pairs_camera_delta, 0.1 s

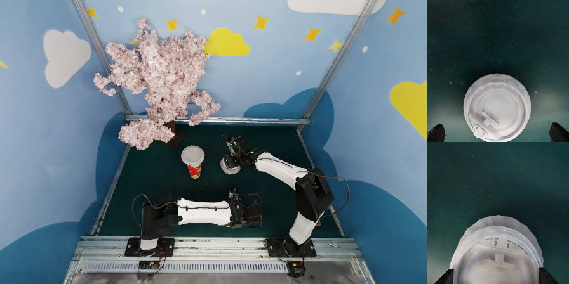R 97 93 925, -25 12 96, 92 -27 27, 72. L 77 328 801, 2 27 96, 99 13 -6, 90. Camera 895, 3 -63 -78

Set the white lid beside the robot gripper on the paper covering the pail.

R: position x=+0 y=+5 z=+16 rotation rx=+0.8 ry=+1.3 rz=+1.0 grip=-6 | L: position x=-1 y=+11 z=+3 rotation rx=-2.1 ry=+0.1 rz=-0.6 grip=+1
